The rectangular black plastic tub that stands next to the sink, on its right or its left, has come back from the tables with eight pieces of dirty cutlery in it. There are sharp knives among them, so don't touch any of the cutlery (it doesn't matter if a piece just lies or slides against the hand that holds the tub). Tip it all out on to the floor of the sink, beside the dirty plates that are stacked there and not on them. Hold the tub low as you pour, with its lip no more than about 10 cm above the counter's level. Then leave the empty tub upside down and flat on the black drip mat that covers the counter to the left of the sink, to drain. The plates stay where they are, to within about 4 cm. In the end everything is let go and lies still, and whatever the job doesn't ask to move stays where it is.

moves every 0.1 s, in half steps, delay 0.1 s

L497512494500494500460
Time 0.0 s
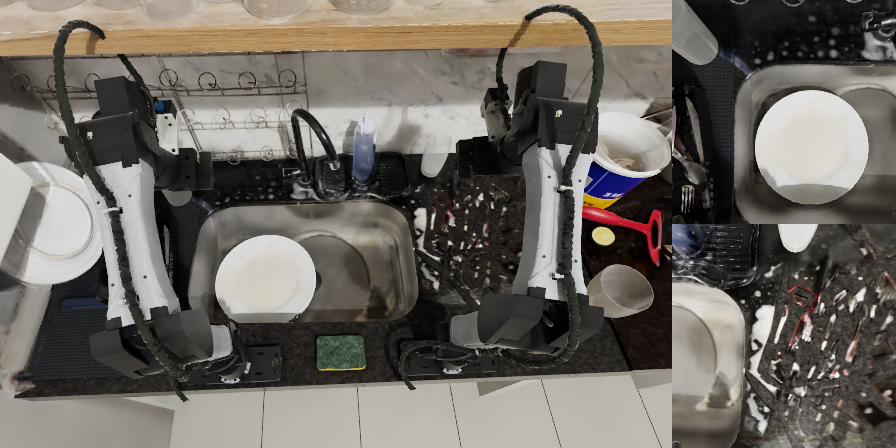C559 R569641367500589546600498505093 L431640359499588547600499505093

L493526489500486500460
L489550476498472498460
L482560467500458498472
L475564464502450498481
L468564467504444499495
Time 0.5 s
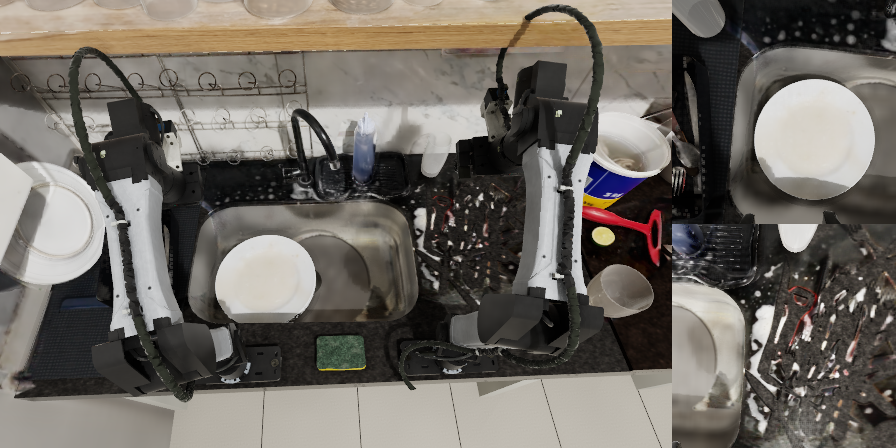C559 R569641367500589546600498505093 L430650355494590543598499517030

L464560471504442501500
L461560473504442501500
L457556472504440501500
L454556470504440501500
L452552469504440501500
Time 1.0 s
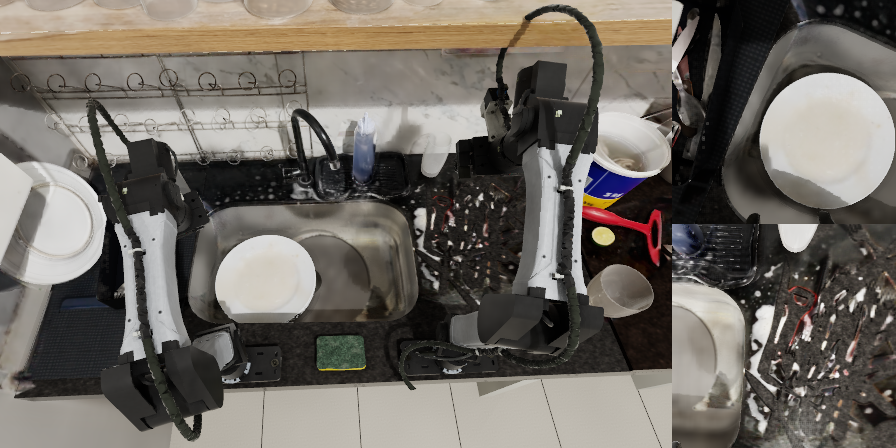C559 R569641367500589546600498505093 L425664347482591537588498547027

L450550469504440501500
L450548469504440501500
L450546467502440500500
L448542467502440502500
L448540467502440502500
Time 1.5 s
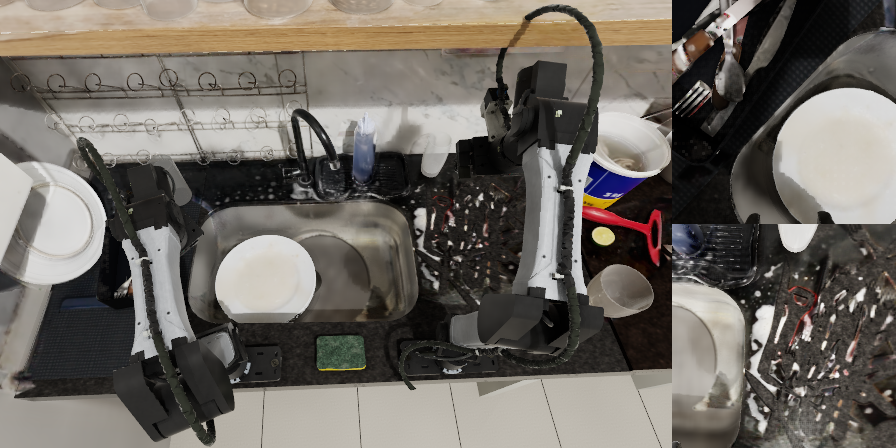C559 R569641367500589546600498505093 L417676341472592528566498575027

L446538467500442502500
L446538465498442500500
L446538465498442500500
L446536465496442499500
L444534464496442499500
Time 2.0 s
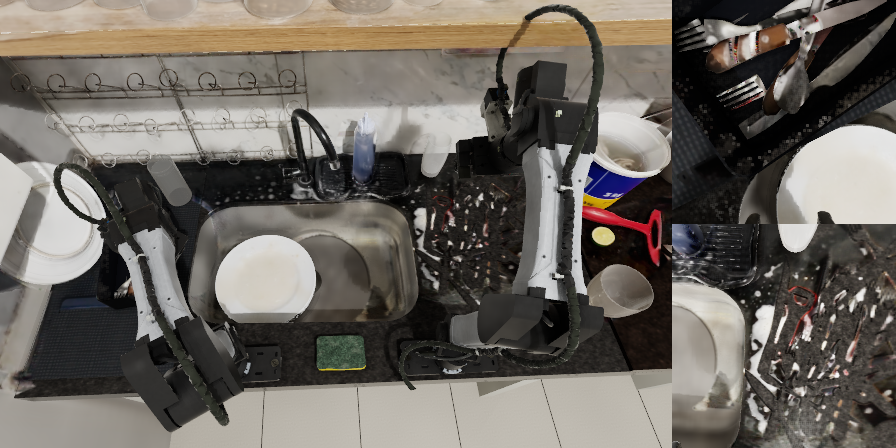C559 R569641367500589546600498505093 L407683336465592516536497593027

L442530464496444499500
L442528466496446501500
L448522469496454501500
L455518472496460501500
L470508480496472501500
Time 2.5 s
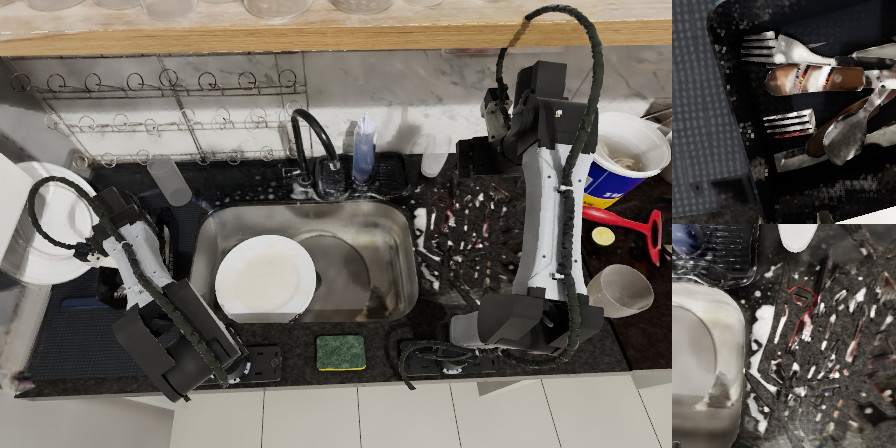C559 R569641367500589546600498505093 L397689331463593503505499600027

L474500484498476502500
L476496487498480502500
L472496486498480502500
L476498485496480501500
L478498485496482501500
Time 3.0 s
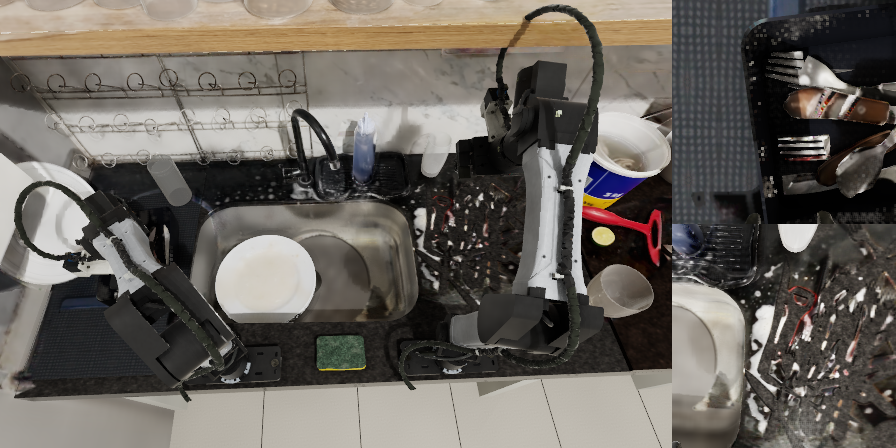C559 R569641367500589546600498505093 L393691329464593498492499600027

L478496485496482501500
L478496485496482503500
L482494487496486503500
L487496488496490501500
L491494489496492501500
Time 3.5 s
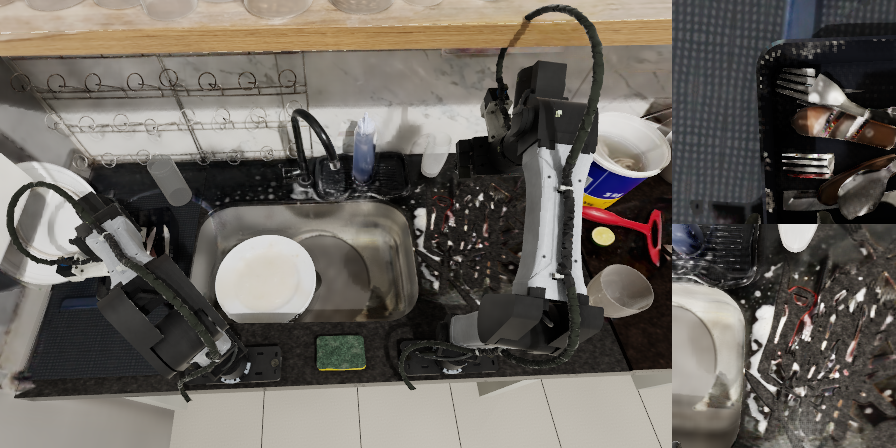C559 R569641367500589546600498505093 L390691328464593495484500599027

L493494489496494501500
L495494489496496501500
L495494489496496501500
L497496490496496501500
L499498492
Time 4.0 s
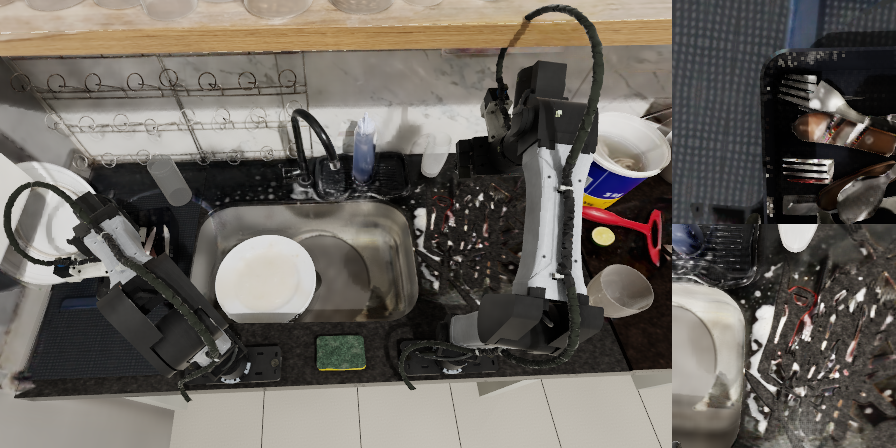C559 R569641367500589546600498505093 L389691328463593494482499598027

L501500494
L501500496
hold
hold
hold
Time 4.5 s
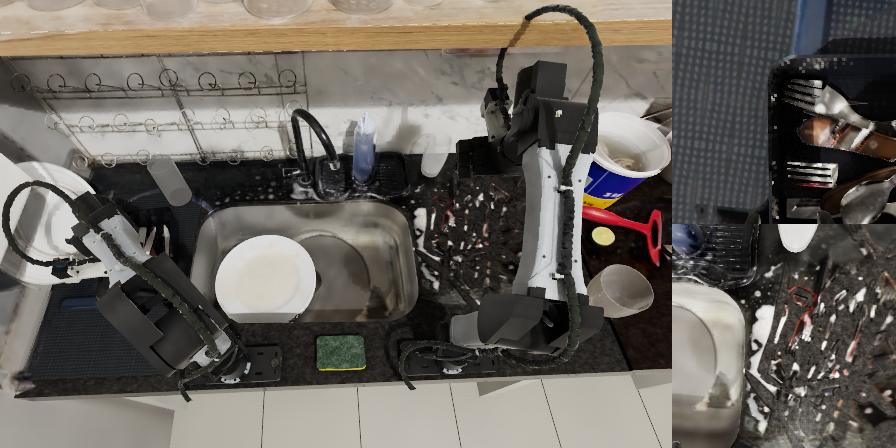C559 R569641367500589546600498505093 L389691327463593492481501598027

hold
L501512496
L501524492
L503542490
L506554489
L503554494
L498540500
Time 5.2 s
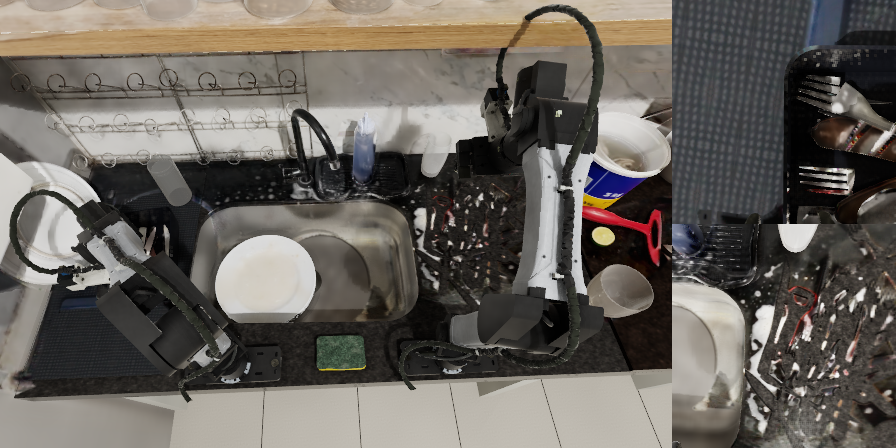C559 R569641367500589546600498505093 L389695325464593491480502598027

L497534504
L497530504
L502532502
L504532501
L504530501
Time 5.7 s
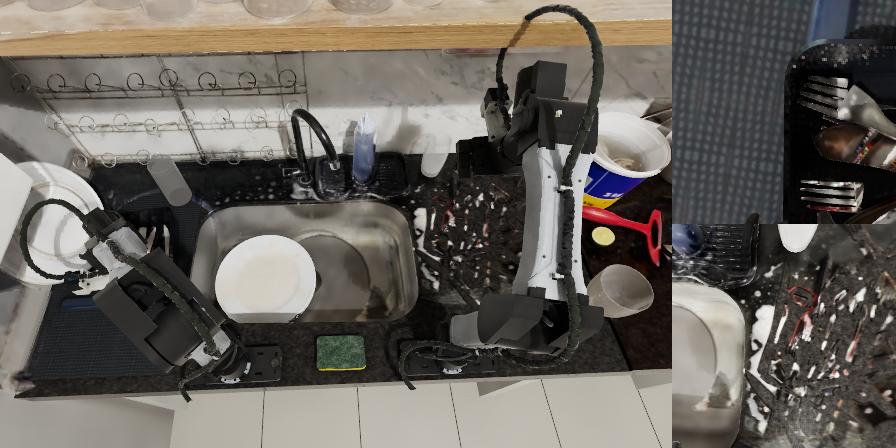C559 R569641367500589546600498505093 L389701325463593491480501598027

L504530499
L504530499
L504524499
L504518499
L504512499
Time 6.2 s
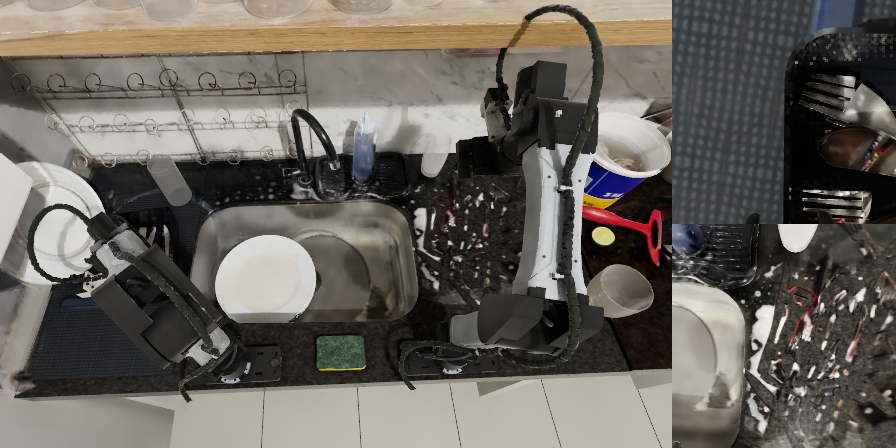C559 R569641367500589546600498505093 L388704325463593492480501598027

L506512499
L506514497
L506514497
L506512497
L504506499
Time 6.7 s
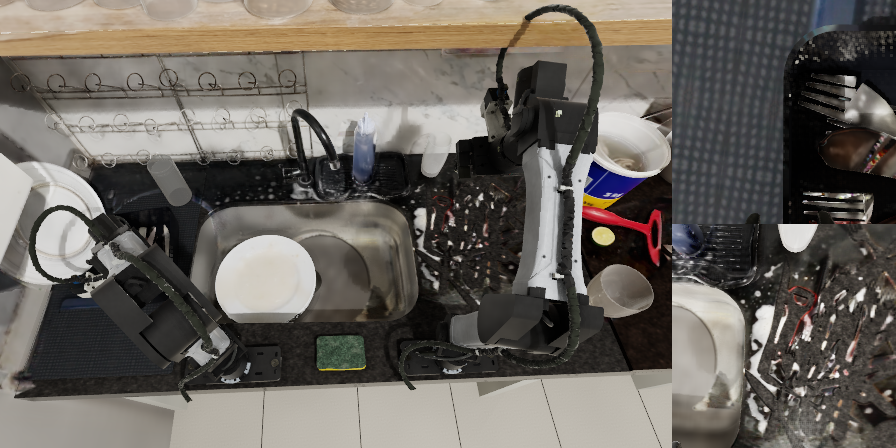C559 R569641367500589546600498505093 L389705325463592492480501598027

hold
hold
hold
R491510491499500506500 L502500500500500498473
R482520481498498512500 L502500500500500498473
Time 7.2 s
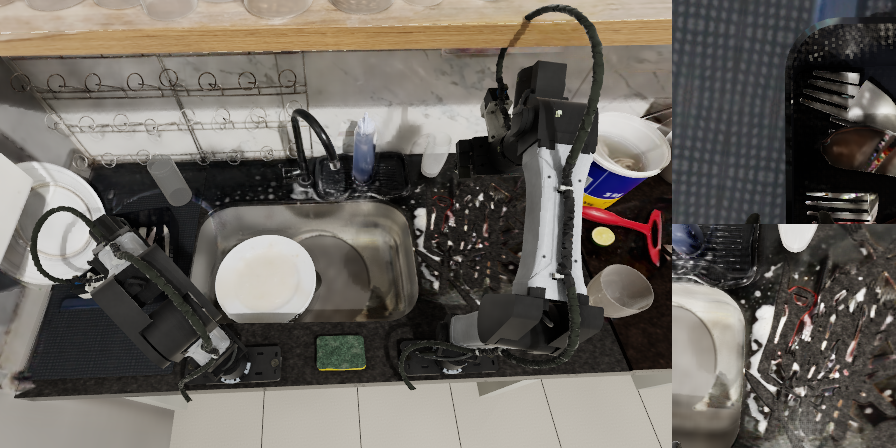C559 R569641367500589546600498505093 L389706325463593492481501598027

R464536467495498524500 L502500502500500498491
R449540461498498532500
R455528474500498528500
R451530475500498532500
R445532476499498536500
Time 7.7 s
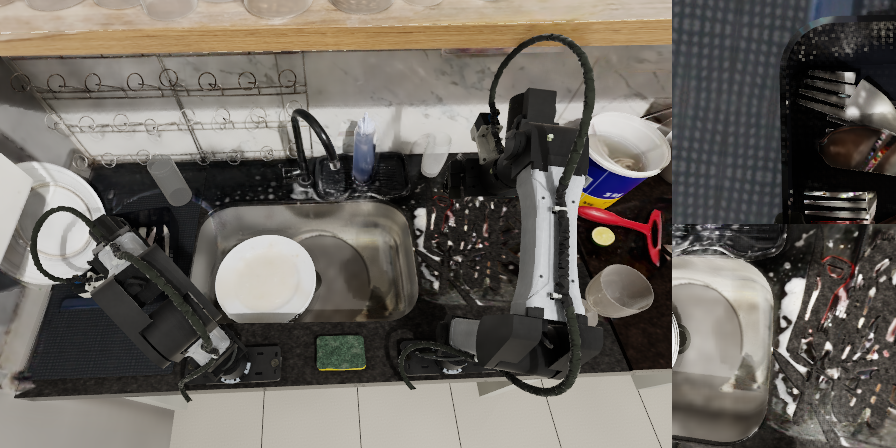C559 R564649359490591541599508506093 L389706325463593492482501598003

R449532477498498532500
R443530474499498534500
R435532475501498536500
R441532476499498534500
R432530477499498536500 L500496500
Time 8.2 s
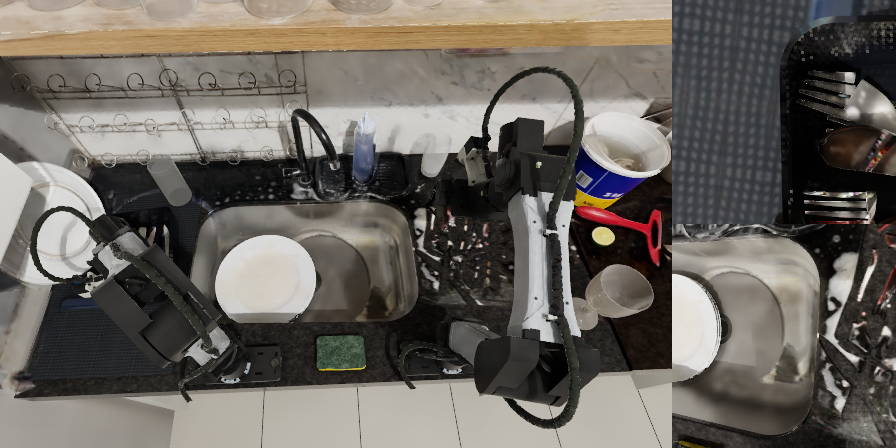C559 R555658352473589538596527505093 L389705325463593492482501598003

R428528480499498538500 L502492498
R428530480499498538500 L503490496
R424528482497498540500 L505480493
R420526483499498540500 L507472491
R419526485497498540500 L508466487
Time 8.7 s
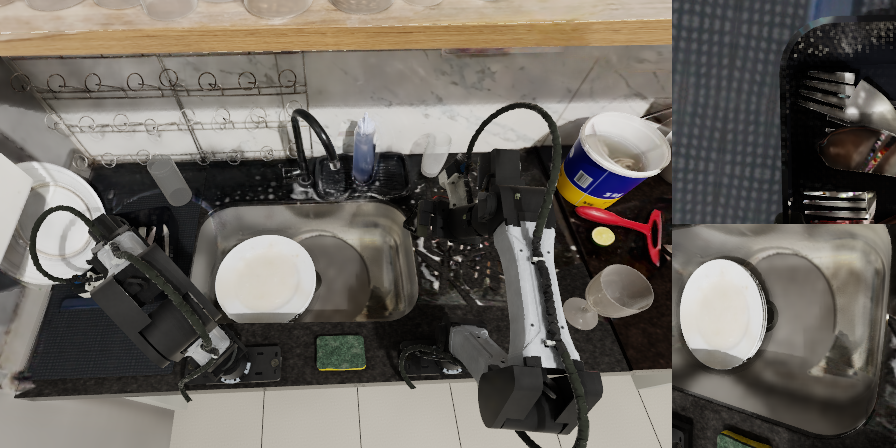C559 R544665346458584535590544505093 L389705325464593493482501598003

R415524489497500540500 L510456485
R412520494498500542500 L508448485
R410518496498500542500 L506444489501502506498
R407514502496502542500 L509442495503504508498
R404506509498504542500 L510442503507504511498
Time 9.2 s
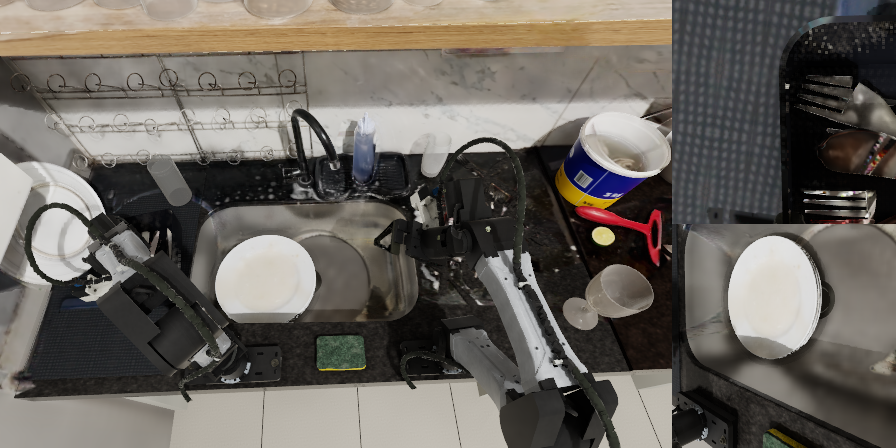C559 R527675340439574529578563505093 L394702321469595488480506598003

R411502514499504538500 L509444511508506513498
R411498518499506538500 L512444518511512512498
R408496522501506538500 L515444524513518510498
R420492522501506534500 L511448526513518510498
R420492526502506533500 L512452530513522508498
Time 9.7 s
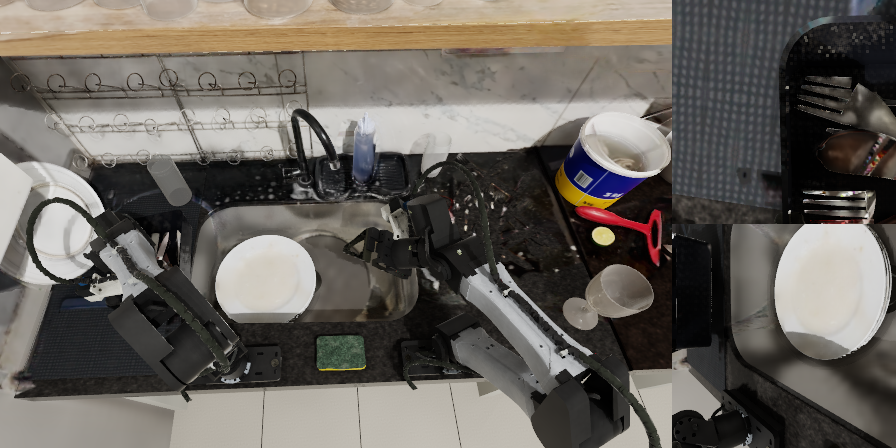C559 R510680338425562524564577502093 L400697319472595487484509598003

R415492529504508533500 L514458534513526506498
R426492526504506527500 L510462534515524506498
R424488526504508529500 L509462536516526504498
R419484532506508529500 L511462538516528502498
R430480529508506527500 L505464537518526504498
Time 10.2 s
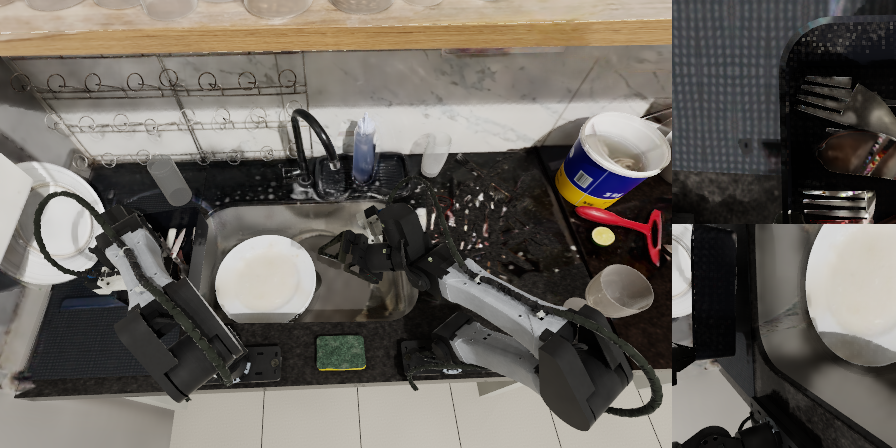C559 R496684339418553521554584497093 L405695320475596490495510599003

R424484526506506527500 L509466540518528504498
R419480530508506531500 L509468540518528504498
R422482524508506527500 L509468540518528504498
R420482526506506529500 L505470539518526502498
R415474529508506531500 L503470541518524504498
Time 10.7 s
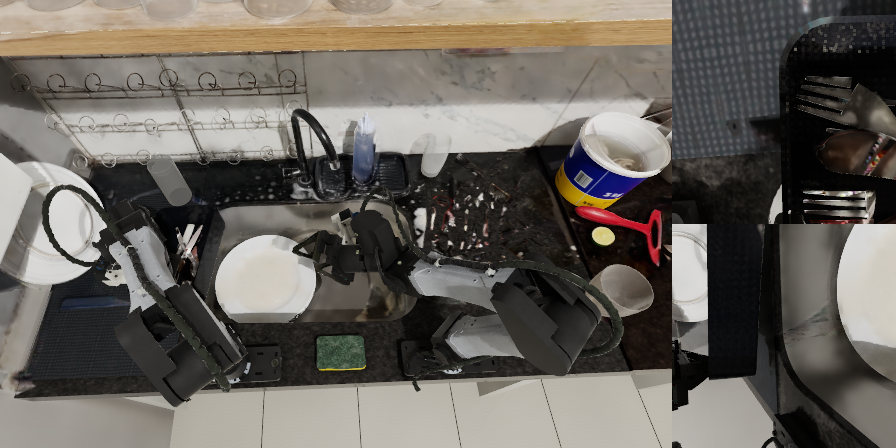C559 R483688341414546519546588495093 L409694322479597492507509599003

R407474532508506531500 L503470541518524504498
R400464535508504533500 L503470541518522504498
R396450541511506536500 L501472538518520504498
R398450541511506536500 L499474536518518504498
R419456532510504530500 L497474536517516506498
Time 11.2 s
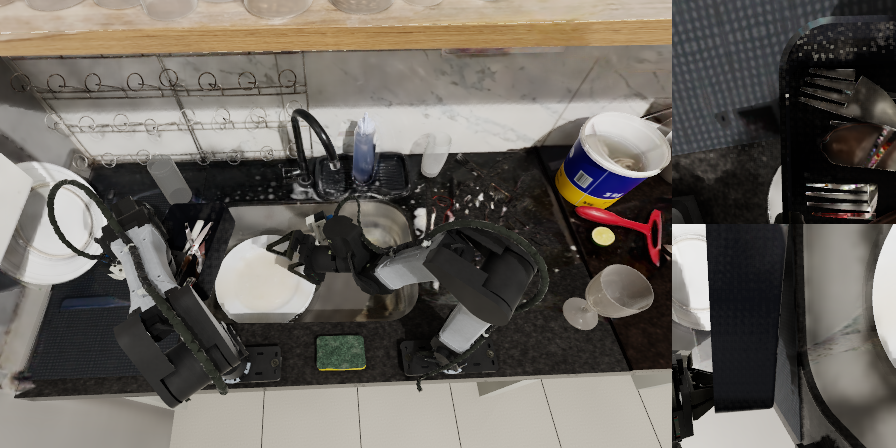C559 R466691344409537519536593493093 L411693324481598495516508598003

R432462527506504527500 L495474534517514506498
R442464527507504523500 L495474534517512506498
R444468525505504521500 L494474533517512506498
R451474520506502517500 L494474533517512506498
R459476517506502515500 L494476533517512506498
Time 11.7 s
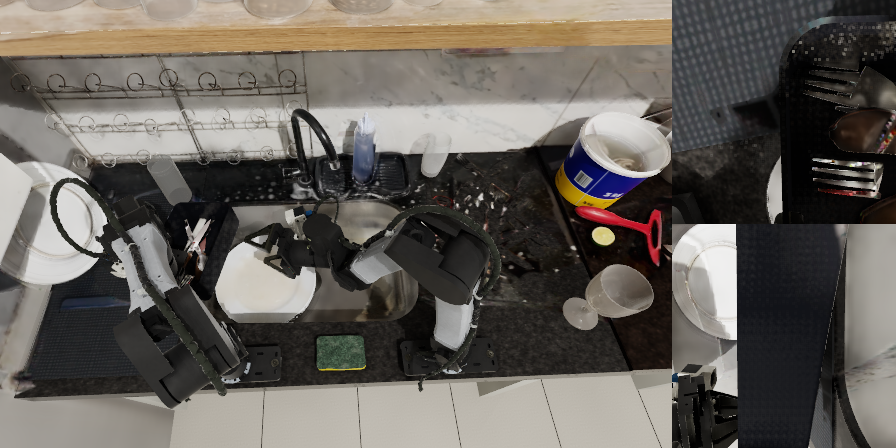C559 R454689348406528520527596493093 L412693325483598495518508598003

R468478514504502513500 L492476533517512506498
R472480512505502511500 L492476533517510508498
R472482512505502511500 L492476533517510508498
R472484512505502511500 L492478529515508508498
R472486510505502511500 L491484523513506506498
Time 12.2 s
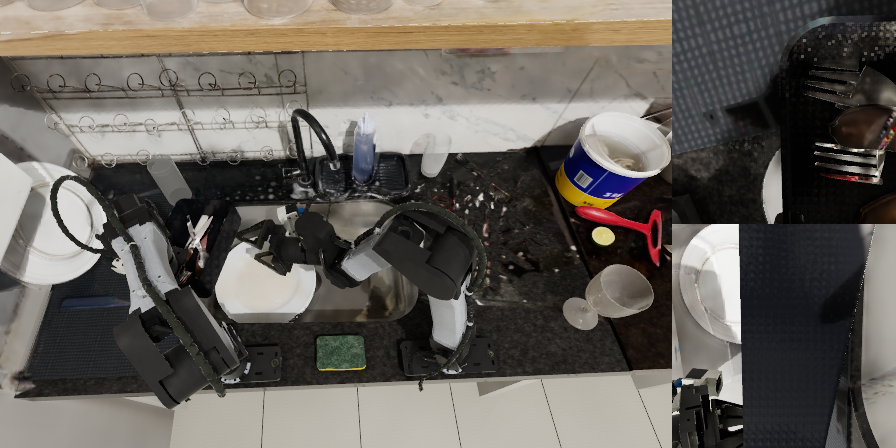C559 R449688350405525520523597493093 L412692327482598498522506597003

R474484511505502511500 L492490515509502505498
R479482509505502509500 L495496507
R483482508505502509500 L497498504
R487484506505502507500
R489486505505502507500
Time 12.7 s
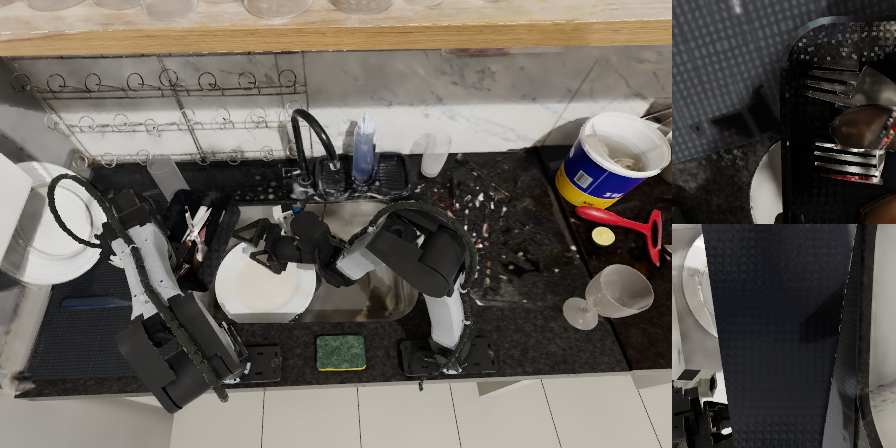C559 R447688350405523520522597492093 L411690329480598503524502597003

R489488505505502507500
R489488505505502507500
R491488505505502507500
R494490503
R497492504
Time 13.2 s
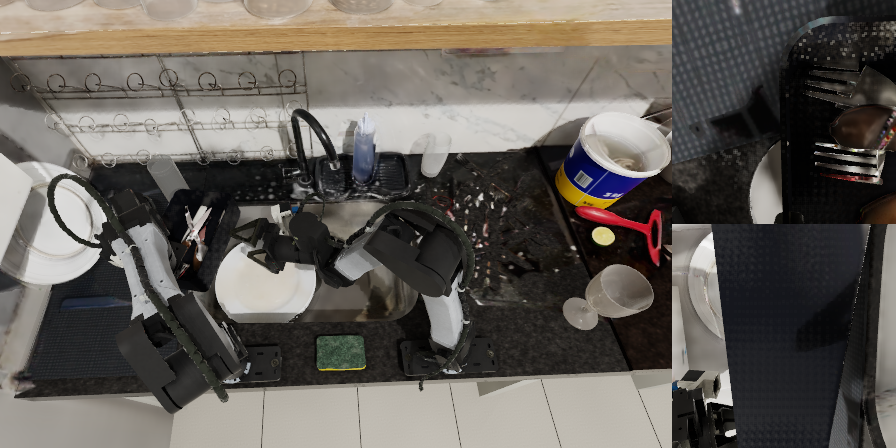C559 R446688351405521521520598494093 L411690329479598503524502597003

hold
hold
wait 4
R496504501
R490506503498500500500
R488506502
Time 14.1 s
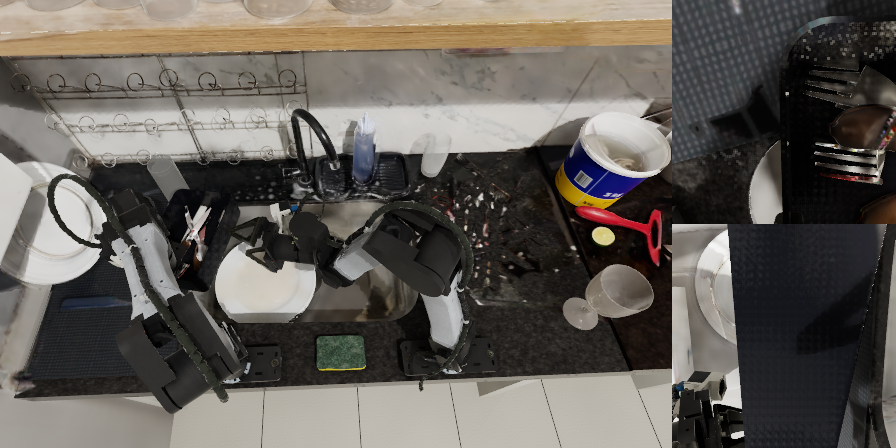C559 R445687351404519522518598495093 L411690329479598503523501597003

R486506500
R486506500
R488506500496500499500
R488506502
R486506502
